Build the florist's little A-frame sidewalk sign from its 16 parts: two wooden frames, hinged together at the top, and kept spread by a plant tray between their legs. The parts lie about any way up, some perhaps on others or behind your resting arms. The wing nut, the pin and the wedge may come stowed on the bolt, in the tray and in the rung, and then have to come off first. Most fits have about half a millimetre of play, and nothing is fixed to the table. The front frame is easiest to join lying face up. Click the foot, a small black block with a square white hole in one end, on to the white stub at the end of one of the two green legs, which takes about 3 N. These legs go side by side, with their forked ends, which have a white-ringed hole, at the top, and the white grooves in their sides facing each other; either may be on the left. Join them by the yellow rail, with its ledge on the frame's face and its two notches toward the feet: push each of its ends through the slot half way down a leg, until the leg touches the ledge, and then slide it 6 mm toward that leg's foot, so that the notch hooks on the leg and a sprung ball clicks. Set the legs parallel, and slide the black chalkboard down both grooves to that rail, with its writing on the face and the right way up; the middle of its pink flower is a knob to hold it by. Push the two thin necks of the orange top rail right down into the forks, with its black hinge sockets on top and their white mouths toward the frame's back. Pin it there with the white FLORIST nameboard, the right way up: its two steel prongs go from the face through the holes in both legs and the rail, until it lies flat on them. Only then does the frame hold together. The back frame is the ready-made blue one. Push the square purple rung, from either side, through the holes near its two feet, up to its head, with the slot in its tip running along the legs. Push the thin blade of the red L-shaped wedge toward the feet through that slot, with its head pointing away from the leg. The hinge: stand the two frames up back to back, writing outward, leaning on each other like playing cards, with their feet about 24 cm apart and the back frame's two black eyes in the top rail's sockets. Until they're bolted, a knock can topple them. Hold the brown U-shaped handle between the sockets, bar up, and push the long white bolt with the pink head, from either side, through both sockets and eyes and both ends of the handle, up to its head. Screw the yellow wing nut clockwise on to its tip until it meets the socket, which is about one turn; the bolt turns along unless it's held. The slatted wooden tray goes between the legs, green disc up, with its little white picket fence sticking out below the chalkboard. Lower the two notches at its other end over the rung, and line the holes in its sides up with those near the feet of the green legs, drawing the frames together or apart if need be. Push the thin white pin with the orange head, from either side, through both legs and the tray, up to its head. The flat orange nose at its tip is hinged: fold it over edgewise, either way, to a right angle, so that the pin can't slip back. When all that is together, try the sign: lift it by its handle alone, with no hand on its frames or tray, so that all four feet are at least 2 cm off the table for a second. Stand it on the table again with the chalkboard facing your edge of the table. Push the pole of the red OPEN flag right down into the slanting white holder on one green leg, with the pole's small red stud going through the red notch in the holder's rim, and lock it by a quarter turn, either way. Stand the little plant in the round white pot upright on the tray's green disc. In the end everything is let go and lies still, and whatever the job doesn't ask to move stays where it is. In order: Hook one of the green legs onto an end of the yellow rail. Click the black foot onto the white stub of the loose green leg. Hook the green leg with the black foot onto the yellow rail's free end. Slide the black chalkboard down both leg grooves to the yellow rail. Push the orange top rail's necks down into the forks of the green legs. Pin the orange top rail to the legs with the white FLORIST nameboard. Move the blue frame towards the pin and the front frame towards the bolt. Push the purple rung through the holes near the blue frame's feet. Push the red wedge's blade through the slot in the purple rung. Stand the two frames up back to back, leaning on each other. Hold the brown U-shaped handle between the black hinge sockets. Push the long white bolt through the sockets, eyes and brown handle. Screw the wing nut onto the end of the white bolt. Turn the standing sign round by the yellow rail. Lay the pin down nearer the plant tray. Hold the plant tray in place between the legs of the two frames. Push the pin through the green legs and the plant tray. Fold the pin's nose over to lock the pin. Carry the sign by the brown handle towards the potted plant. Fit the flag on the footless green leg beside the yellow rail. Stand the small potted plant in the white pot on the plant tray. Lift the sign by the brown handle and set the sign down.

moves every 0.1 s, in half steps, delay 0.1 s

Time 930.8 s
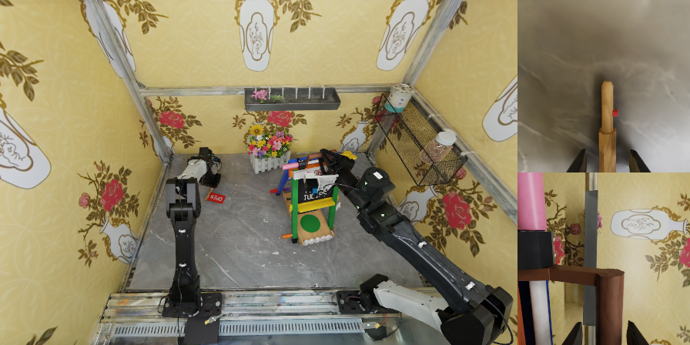C549 R547621373455495589500400495034 L438722418501596526596506473033

L500494500
hold
hold
R500500500498500500480 L500498498500500500467
R500500500498500500480 L500498498500500500466
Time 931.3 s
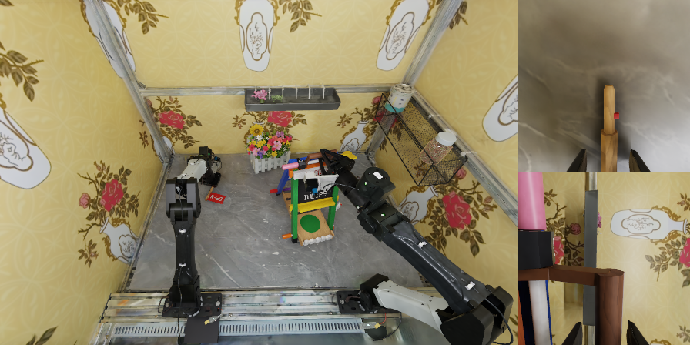C549 R547621373455495589500400494029 L438721419501596527596506473023

R500502500498500500489 L500498498500500500487
R500506500 L500498498500500500491
R500504500 L500498498500500500491
R500504500 L500498498500500500491
R499502508 L500476496
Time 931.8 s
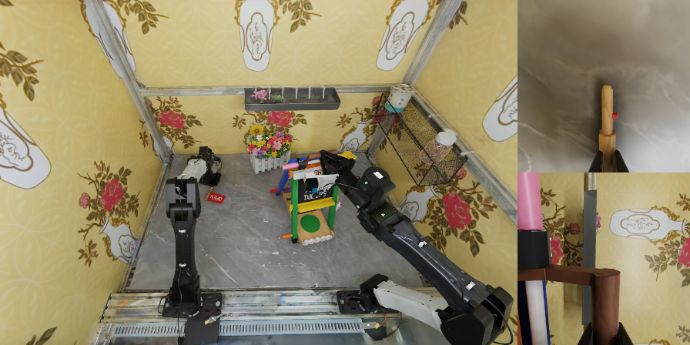C549 R547621373455495589500400494017 L438721419501596527596506473010

R497500514 L499454494
R496498520 L499434486498498500491
R496498524 L498416482
R494498525 L492406453497490494491
R492498525 L487402425495482488491
R494502519500496500483 L483416393488474481491
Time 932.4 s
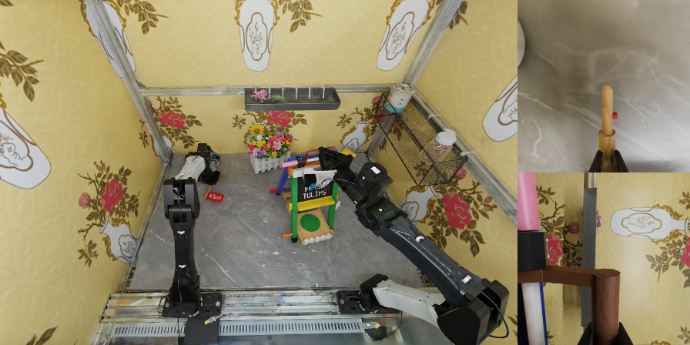C549 R546620376456496589500400495017 L438713415501597524596505474010

R495502512 L481436377482470477491
R497502506502496500485 L484450361478468474491
R497502506502496500485 L489456350475466470491
R497502506502496500485 L491458350475466470491
R497502506 L494454362477466470490
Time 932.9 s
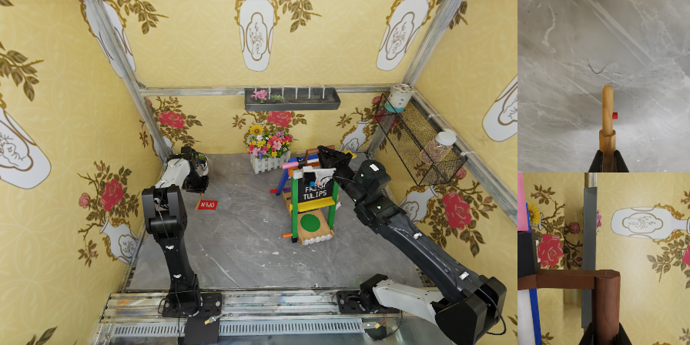C549 R546620377455496589500400496016 L432701390509598515599492493010

R494502505 L494452362477466470490
R494504503 L495454350475466468490
R496504500 L497458348473466468490
R496504500 L499458354473468468490
R496504498 L504460361473472468490
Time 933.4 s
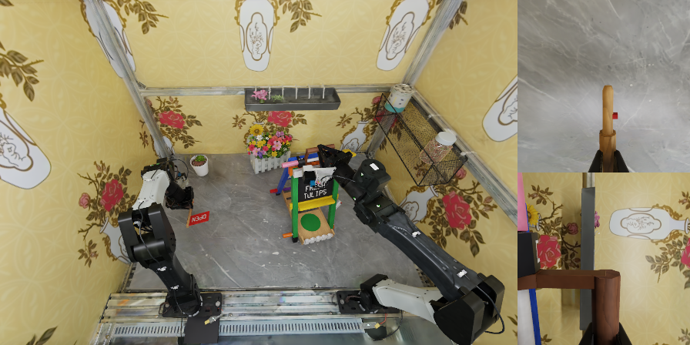C549 R546619378455495589501400494016 L426691365521597508596478517010

R496504498 L506464361473472468490
R498504500 L513474398480482474490
R500504500 L521484436486492481490
R500504500 L525492470491500487490
R500504500 L524500480493502489490
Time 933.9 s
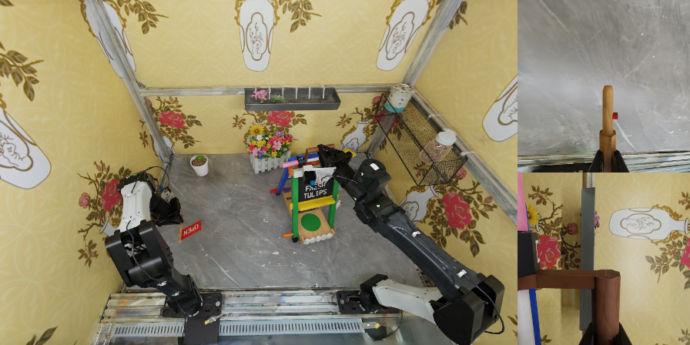C549 R546619378455495589501400494016 L423685347531595504589470534010

R500504500 L523500484493504491490
R500504500 L521500484493502491490
R500504500 L517498486495502492490
R500504500 L513500491497502494490
R500504500 L508500495
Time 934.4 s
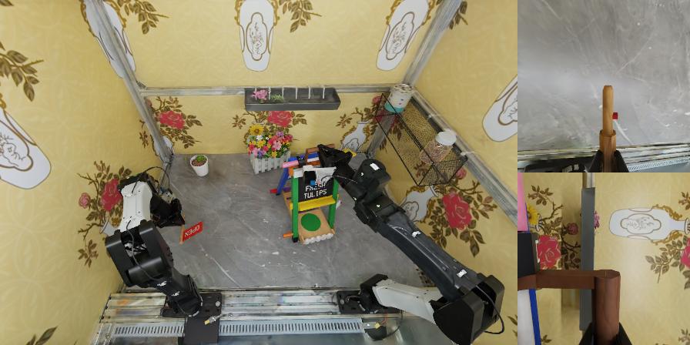C549 R546619378455495589501400494016 L425685345535594501588467535010

L504498500
R500504500
R500504500
R500504500
hold
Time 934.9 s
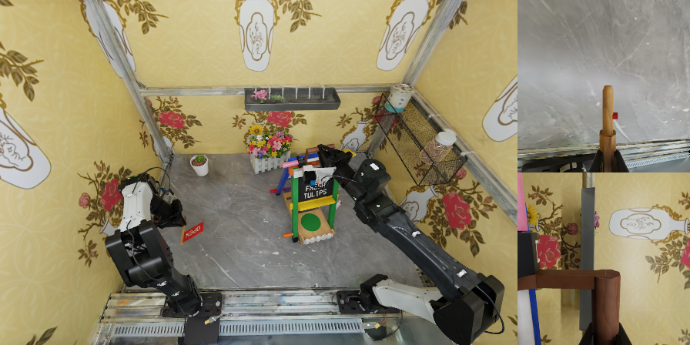C549 R546619378455495589501400494016 L426685345536593500588466534010

R500500500
R500494500
R500490500
R500484500
R500476500
R500468500
R500458500
R502450498
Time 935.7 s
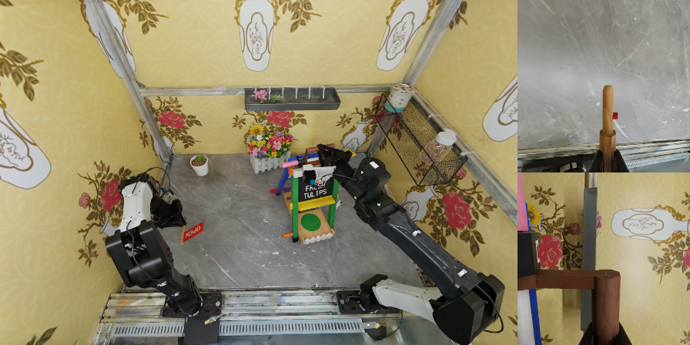C549 R546619379454497589500400497016 L426685345536593500588466534010

R504440496
R503432494506502503490
R505422492510502505490
R507414489515502507490
R509410487517502509490
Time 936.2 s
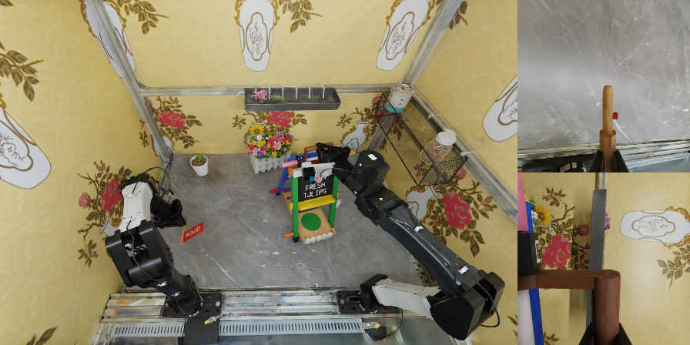C549 R545619380454505589496400503016 L426685345536593500588466534010

R509408487519502510490
R511406485523504510490
R511406485525504512490
R511404485525504512490
R511404485525502512490
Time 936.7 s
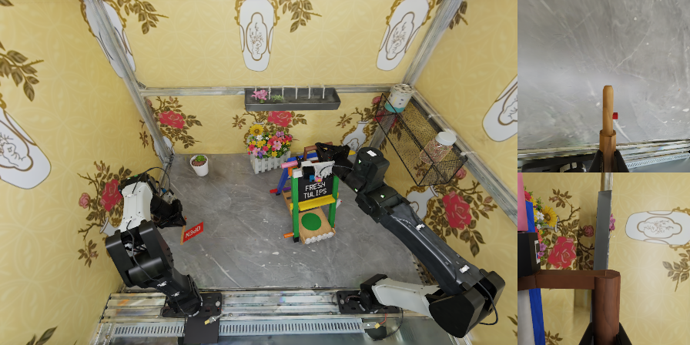C549 R544619380454508588495400507016 L426685345536593500588466534010

R511404485527502512490
R511404485527504512490
R511406485527504514490
R511408487527504514490
R513410489529504514490
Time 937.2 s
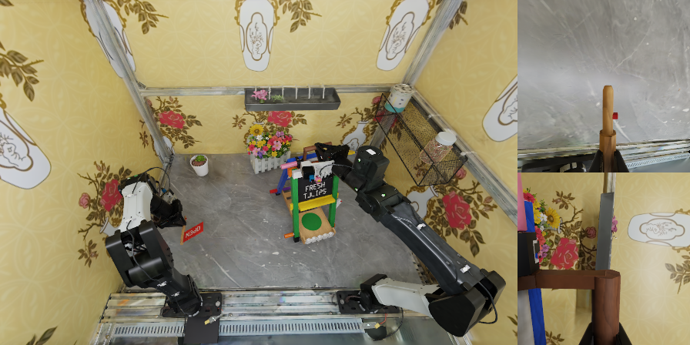C549 R544619380453510588494401509016 L426685345536593500588466534010

R515410489529504514490
R513412489529504514490
R511414489529502516490
R509420487527500516490
R505430488525498514490
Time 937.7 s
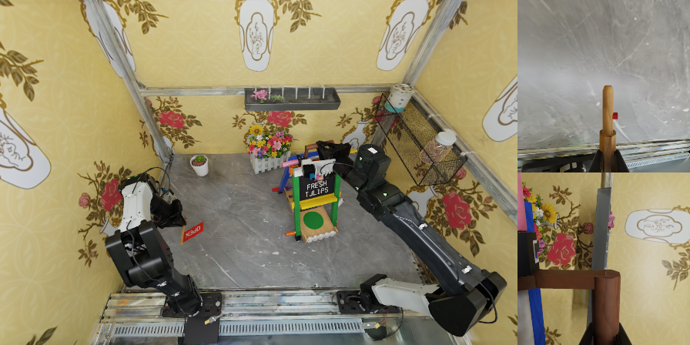C549 R545617380455509589494400507016 L426685345536593500588466534010

R503434488523498514490
R503436488523498514490
R503438488523498512490
R503440490521498512490
R501444492521498512490
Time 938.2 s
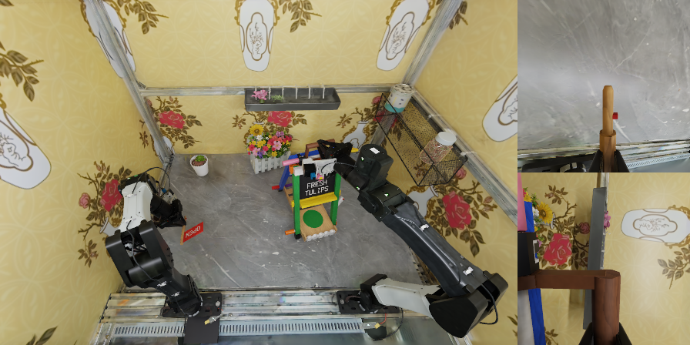C549 R545615379455507589494400505016 L426685345536593500588466534010

R500448496519498512490
R498456498519498510490
R498458500517498511490
R498458500519500508490
R498458502519500508490
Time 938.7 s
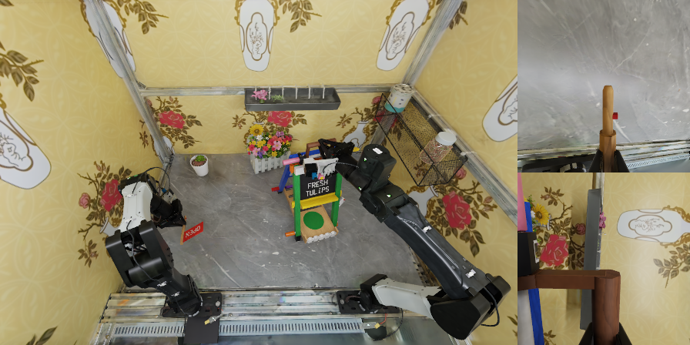C549 R545614378454506589496400505016 L426685345536593501588466534010

R500458502519500508490
R502456502519502508490
R500456502519500508490
R498456500519500508490
R500456502519500508490
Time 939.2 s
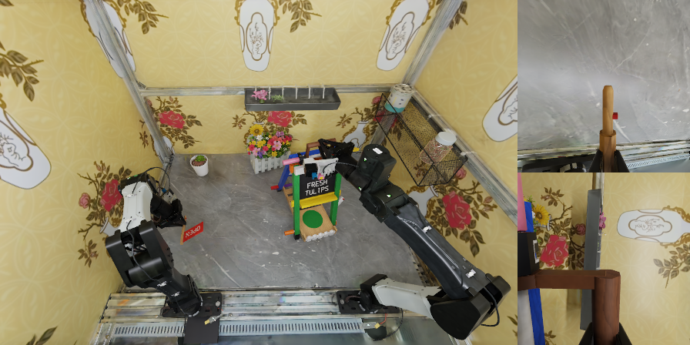C549 R545614378454506589496400505016 L426685345536593501588466534010

R500456500519500508490
R500500500500500500490
R500500500
hold
R500490500
